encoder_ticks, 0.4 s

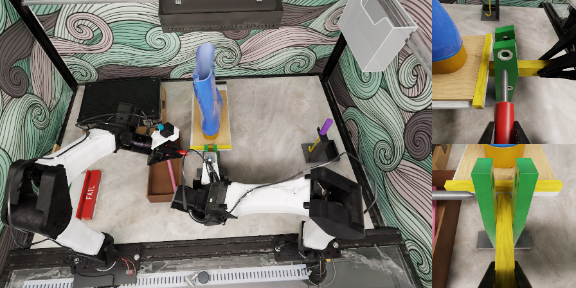R joints 74 95 58 -36 51 68, 211 -22 122, 81 -3 -59, -3 -100 1, 16. L joints -17 92 58 -34 57 61, 279 77 153, -2 -87 -49, -100 1 4, 18. Camera -124 -23 853, 52 -2 -85, -5 -100 -1
2894,3126,2708,1637,2632,2818,16,1859,3096,2709,1661,2696,2747,18

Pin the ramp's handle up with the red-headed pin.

2866,3094,2808,1508,2583,2789,0,1860,3089,2724,1657,2716,2751,0
